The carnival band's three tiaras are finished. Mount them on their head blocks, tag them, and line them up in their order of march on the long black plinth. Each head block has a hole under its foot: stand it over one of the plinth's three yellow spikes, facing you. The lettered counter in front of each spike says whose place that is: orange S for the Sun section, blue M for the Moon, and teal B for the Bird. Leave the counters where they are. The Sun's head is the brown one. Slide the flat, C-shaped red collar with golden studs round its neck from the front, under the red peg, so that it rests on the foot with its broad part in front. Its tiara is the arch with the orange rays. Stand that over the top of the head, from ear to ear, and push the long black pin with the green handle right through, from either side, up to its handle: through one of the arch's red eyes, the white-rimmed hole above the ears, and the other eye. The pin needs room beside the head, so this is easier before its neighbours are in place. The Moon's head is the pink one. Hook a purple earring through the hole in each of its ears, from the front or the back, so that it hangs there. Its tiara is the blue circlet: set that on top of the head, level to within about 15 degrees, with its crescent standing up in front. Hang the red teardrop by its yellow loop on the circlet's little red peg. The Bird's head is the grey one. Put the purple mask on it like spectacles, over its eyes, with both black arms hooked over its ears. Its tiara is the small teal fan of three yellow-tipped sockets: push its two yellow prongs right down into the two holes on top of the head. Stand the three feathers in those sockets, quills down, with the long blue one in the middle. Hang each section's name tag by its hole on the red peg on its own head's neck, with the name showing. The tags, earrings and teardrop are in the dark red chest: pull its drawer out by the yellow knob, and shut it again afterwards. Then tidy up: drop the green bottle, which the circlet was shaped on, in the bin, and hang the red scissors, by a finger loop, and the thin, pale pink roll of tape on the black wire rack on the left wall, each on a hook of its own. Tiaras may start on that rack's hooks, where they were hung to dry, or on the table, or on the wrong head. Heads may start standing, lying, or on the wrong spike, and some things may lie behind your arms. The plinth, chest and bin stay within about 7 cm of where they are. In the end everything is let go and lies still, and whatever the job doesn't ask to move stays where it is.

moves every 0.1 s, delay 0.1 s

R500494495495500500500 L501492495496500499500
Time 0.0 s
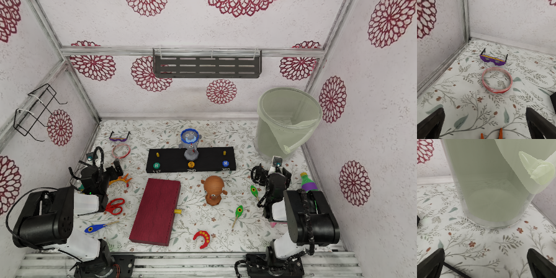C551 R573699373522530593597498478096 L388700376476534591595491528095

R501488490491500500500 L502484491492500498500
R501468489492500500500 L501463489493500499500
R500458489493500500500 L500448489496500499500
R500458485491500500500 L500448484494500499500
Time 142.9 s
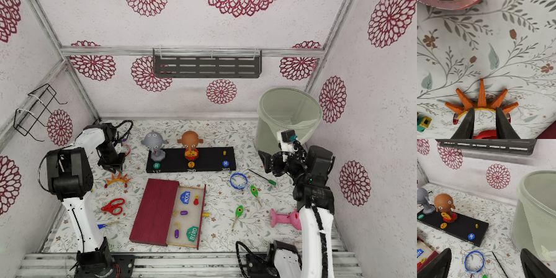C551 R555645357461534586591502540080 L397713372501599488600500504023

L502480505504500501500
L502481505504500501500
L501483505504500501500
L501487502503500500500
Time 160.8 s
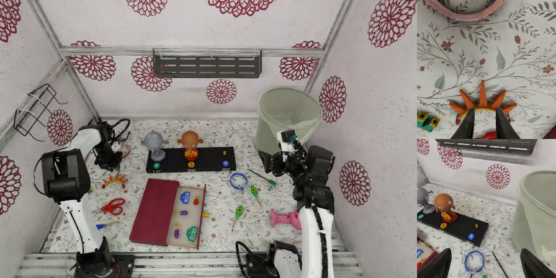C551 R555645357462534586591502540080 L394712373500600495600500504024

L497522495
L498521494497501500500
L499521492496501500500
L499522490495501499500
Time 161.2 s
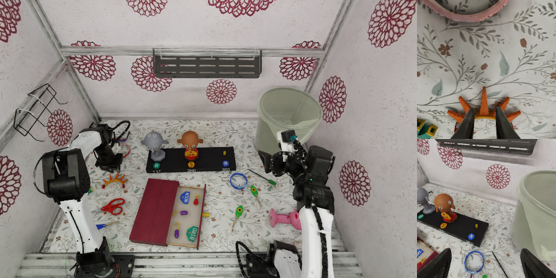C551 R555645357462534586591502540080 L394715373500600496600500504024

L499522490495501499500
L499519491495501499500
L499516491496501500500
L499513492496502500500
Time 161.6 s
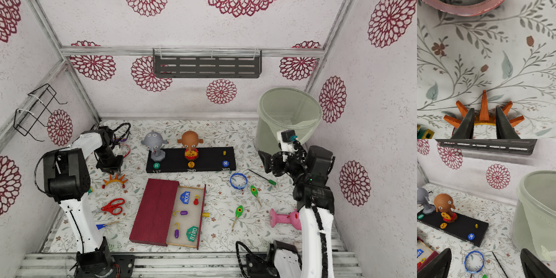C551 R555645357462534586591502540080 L394717373500600495600500504024

L499512492496502500500
L499511493496501500500
L499511493496501499476
L499510493496501499476
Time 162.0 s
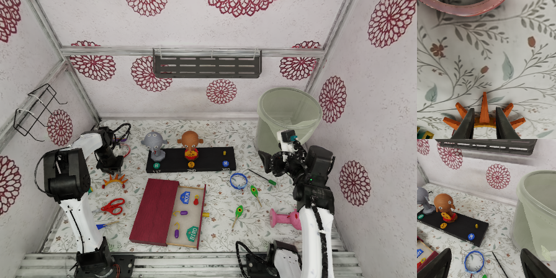C551 R555645357462534586591502540080 L394718372500600495600500503008

L500508494497501500492
L500504496
L500504496
L500504497
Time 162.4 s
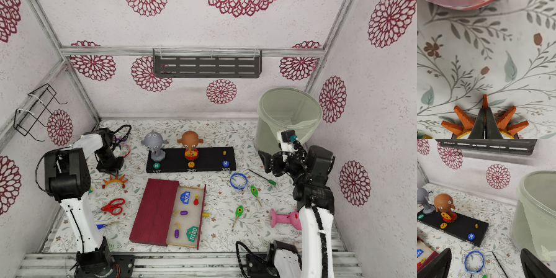C551 R555645357462534586591502540080 L394719372500600494600500503000

L500504496
L500503497
L500503497
L500503497
L500503497
L500503497
L500503497
L500503497
L500503497
L500503497
L500503497
L500503497
L500503497
L500503497499500500524
L500503497499500500524
L500504497498500500517
L497503497
L497503497
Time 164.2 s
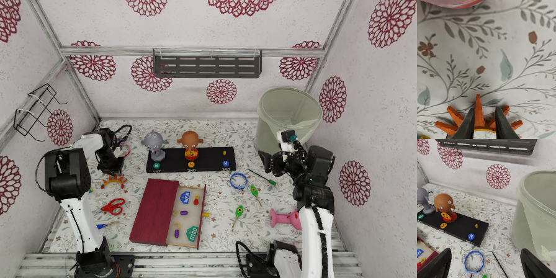C551 R555645357462534586591502540080 L395719372501600494600499502023

L497503497
L497503498
L497503497
L497503498
L497503498
L497503497
L497503498
L497503498
L497503498
L497503498
L497503497
L497503498
L497503498
L497503497
L498489498
L499475499
L498465500
L499456504
L500463506
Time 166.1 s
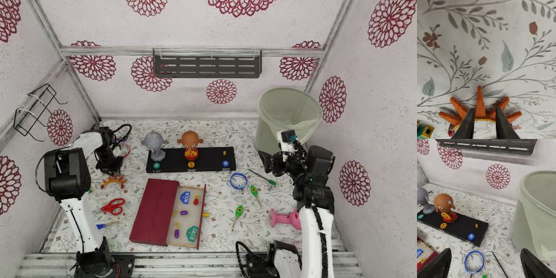C551 R555645357462534586592502540080 L394715371500600490600500502023

L501473503
L501480501
L501482503503500500500
L501482505504500500500
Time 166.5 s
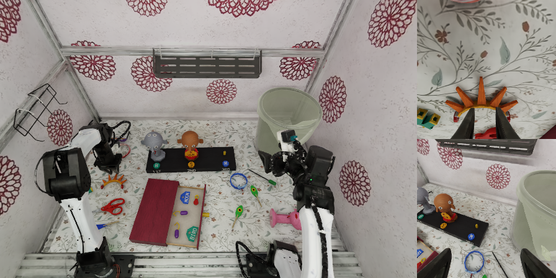C551 R555645357462534586592502540080 L394712370500599488600500502023

L501482507505500500500
L501483507505499500500
L501485506505499500500
L501489504504500500500
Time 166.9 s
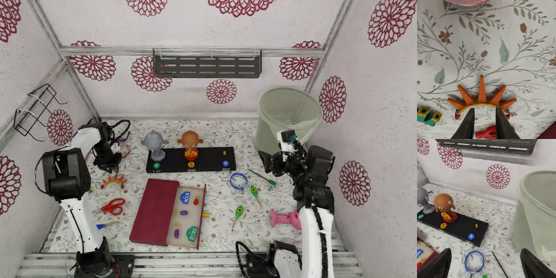C551 R555645357462534586592502540080 L394710371500599490600500502023

L501493502
L501498502
hold
hold
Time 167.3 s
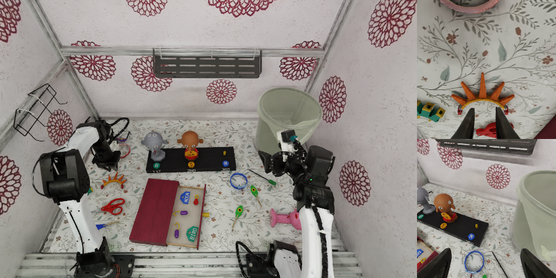C551 R555645357462534586592502540080 L394708372499600492600501502023

hold
L498511502
L496519503502500499500
L496525503
L496528499
L497526499
L499524498
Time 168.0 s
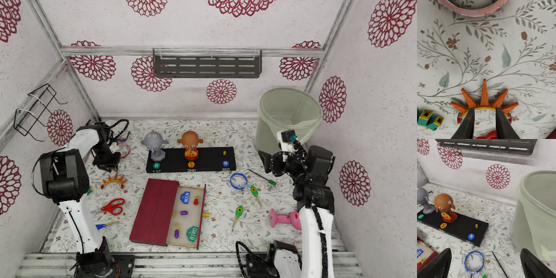C551 R555645357462534586592502540080 L393712372499600495600501503023

L499523497
L500522496
L500522495497500499500
L500523493496500499500
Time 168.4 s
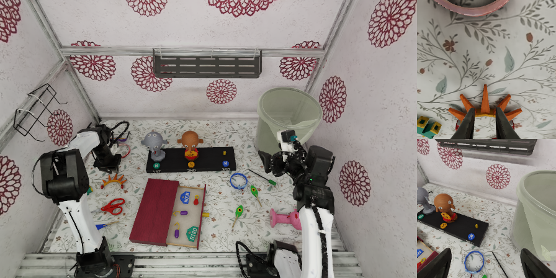C551 R555645357462534586592502540080 L393714372499600496600501502023

L500523492495500499500
L500522492495500499500
L500521493495500499500
L500520493495500499500
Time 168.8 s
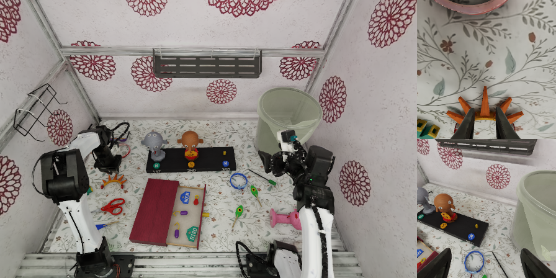C551 R555645357462534586592502540080 L393715372499600496600501502023

L500519493495500499500
L500519493495500499476
L500518493495500499476
L500516493496500499492
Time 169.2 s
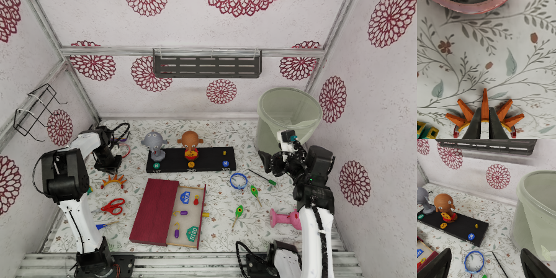C551 R555645357462534586592502540080 L393718372500600494600501503000

L500509495
L500503498
L500503497
L500503497
L500503497
L500503497
L500503497
L500503497
L500503496
L500503497
L500503497
L500503497
L500503497
L500503497
L500503497
L500503497
L500503497499501500524
L500503496499501500524
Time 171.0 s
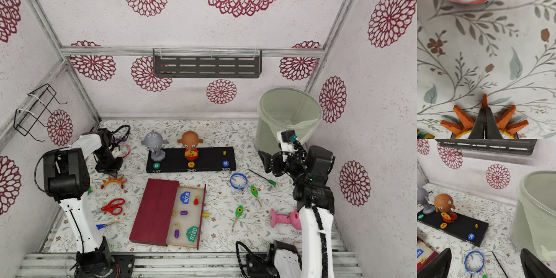C551 R555645357462534586592502540080 L393719371501600493600499503006

L500503497499500500517
L496503497
L496504497
L496503497
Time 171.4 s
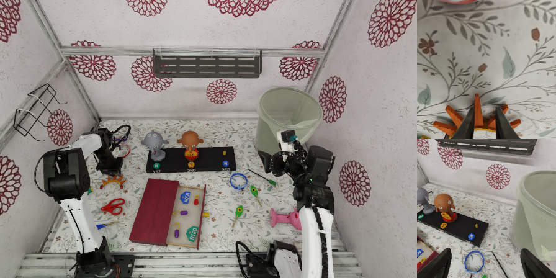C551 R555645357462534586592502540080 L394719371503600493600497502023

L496503497
L496503497
L496503497
L496503497
L495503497
L495504497
L496503497
L496503497
L496503497
L495503497
L495503497
L496503497
L496503497
L496489497
L497475498
L497465500
L497455503
L497462504
L498471502
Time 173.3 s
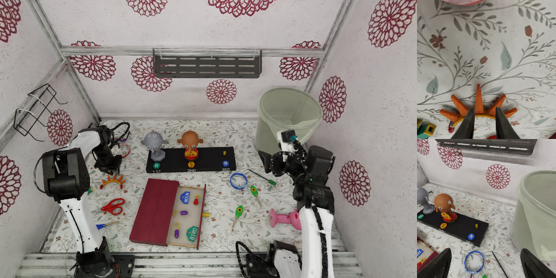C551 R555645357462534586592502540080 L394713372503600491600497502023

L498479499
L498480501502500502500
L498480503503500503500
L497480505504500503500
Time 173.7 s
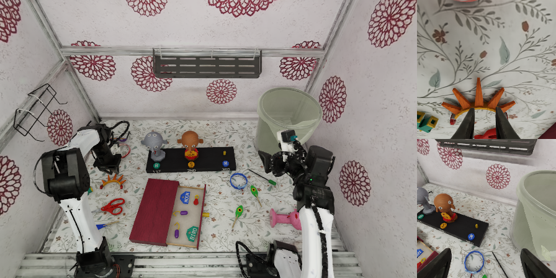C551 R555645357462534586592502540080 L394712370503599489600497502023

L498482505504500502500
L499485504503500502500
L500491502
L500498501
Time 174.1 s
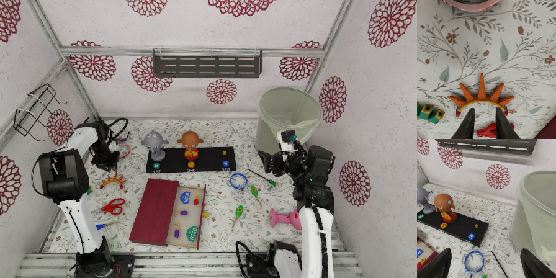C551 R555645357462534586592502540080 L393707372501600492600499502023

hold
L500502500
L500502500
L500502500
L500502500
L501502500
L500502500
hold
L500502500
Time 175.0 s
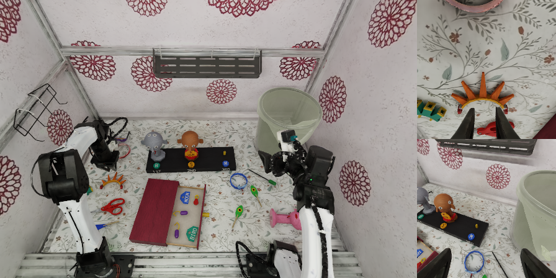C551 R555645357462534586592502540080 L393707371501600492600500503023

L498512502501501500500
L495520503502502501500
L494525503502502501500
L496526501
L496523501
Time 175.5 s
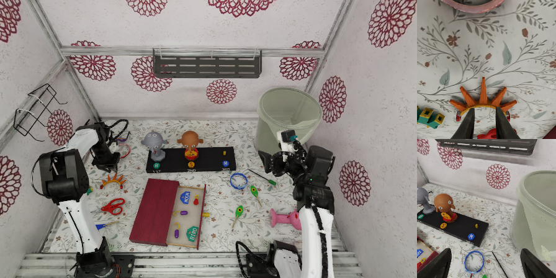C551 R555645357462534586592502540080 L392711372500600494600500502023

L497522499
L497519498
L498518498
L498517497497502500500
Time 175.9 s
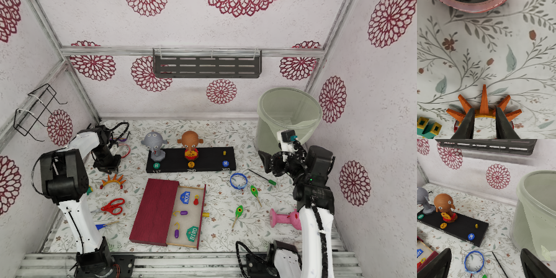C551 R555645357462534586592502540080 L392715372499600495600501502023

L499518495497501500500
L499520494496501499500
L499518494496501499500
L499515495497501499500
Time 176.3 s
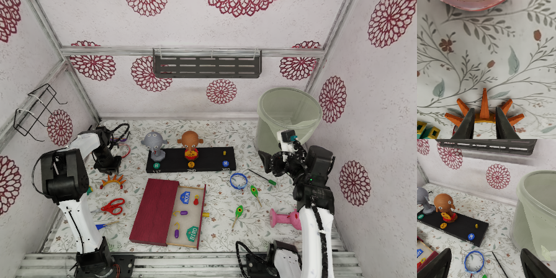C551 R555645357462534586592502540080 L392717371499600495600501502023

L499513495497501499500
L499512495497501499500
L499511495497501499500
L499511495497501499476
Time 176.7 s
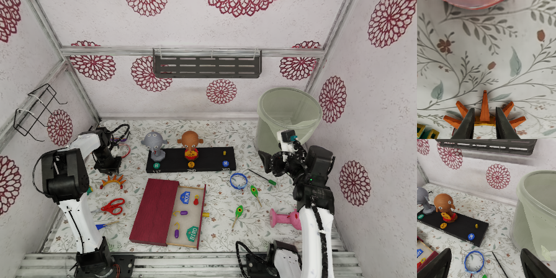C551 R555645357462534586592502540080 L392718371499600495600501502023

L500510496497501500476
L501507497498501500492
L501504499
L501504499
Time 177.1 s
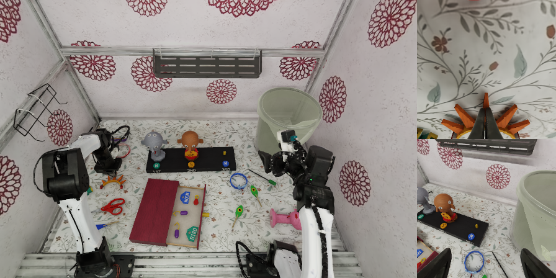C551 R555645357462534586592502540080 L392719371500600493600500501000

L501504498
L501504498
L500503498
L500503497
L500503497
L500503498
L500503498
L500503498
L500503498
L500503498
L500503498
L500503498
L500503498
L499503498
L499503498499500500524
L500503498499500500524
L500503497499500500517
L500498500
L500497501
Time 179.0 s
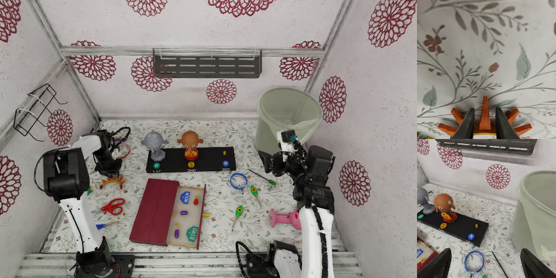C551 R555645357462534586592502540080 L392721370500600492600500501023

L500497501
L500497501
L499497500
L500497501
L500497501
L500497501
L499497501
L499497501
L500497501
L500497501
L500497501
L500497501
L500497501
L499497501
L500483501
L501469502
L502459503
L500451507
L500459505
L501469502
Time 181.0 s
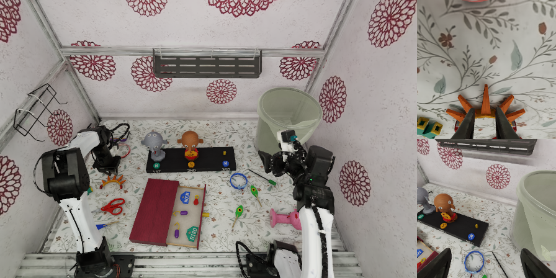C551 R555645357462534586592502540080 L391714371500599490600500501023

L502476500
L501477503504500500500
L501477505505500500500
L501477506505500501500
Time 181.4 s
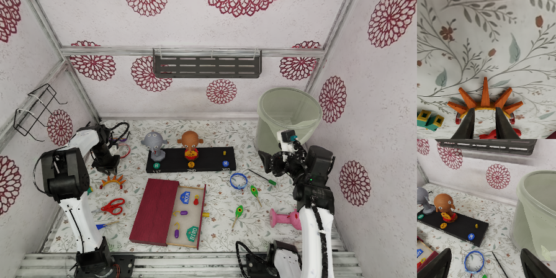C551 R555645357462534586592502540080 L392713369500599487600500501023

L500479506505500501500
L501483505505500500500
L501491503
hold
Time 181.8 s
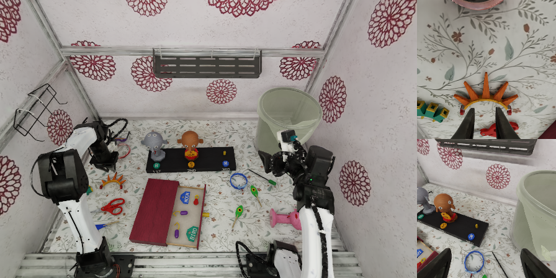C551 R555645357462534586592502540080 L391707371499600492600501501023

L501503501
L501503501
L501503501
L501503501
L500503501
L500503501
L500503501
L500503501
L500503501
L499513502
L499521504501500500500
L499526504501500499500
